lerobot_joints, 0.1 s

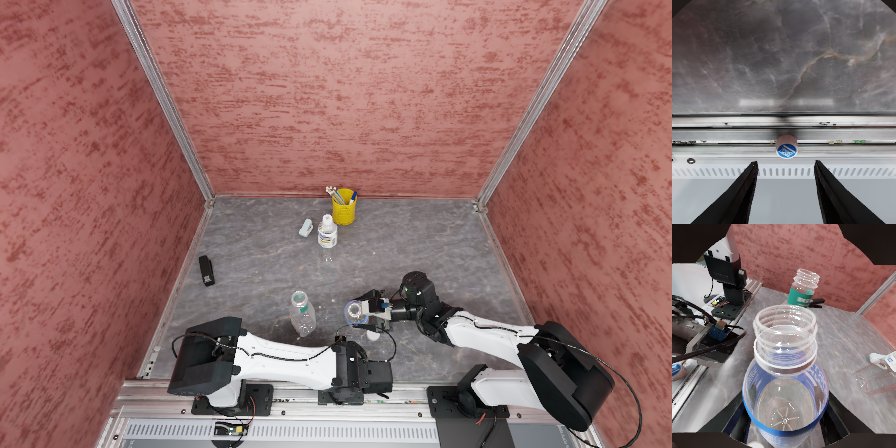R joints 36 76 25 23 -47 -37, 187 -15 128, 4 94 -34, 96 5 26, 58. L joints -87 94 60 -56 0 -88, 9 29 52, -1 0 -100, 0 -100 0, 55. Camera -118 51 875, 64 -1 -77, 1 -100 2
{"right_j1.pos": 36.5, "right_j2.pos": 75.8, "right_j3.pos": 24.5, "right_j4.pos": 22.9, "right_j5.pos": -47.5, "right_j6.pos": -37.3, "right_grip.pos": 64, "left_j1.pos": -86.6, "left_j2.pos": 93.8, "left_j3.pos": 60.2, "left_j4.pos": -56.0, "left_j5.pos": 0.2, "left_j6.pos": -88.3, "left_grip.pos": 61}

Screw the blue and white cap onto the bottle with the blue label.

{"right_j1.pos": 36.4, "right_j2.pos": 76.3, "right_j3.pos": 24.4, "right_j4.pos": 21.3, "right_j5.pos": -45.9, "right_j6.pos": -37.6, "right_grip.pos": 22, "left_j1.pos": -87.6, "left_j2.pos": 94.9, "left_j3.pos": 58.5, "left_j4.pos": -52.8, "left_j5.pos": 0.2, "left_j6.pos": -89.3, "left_grip.pos": 60}
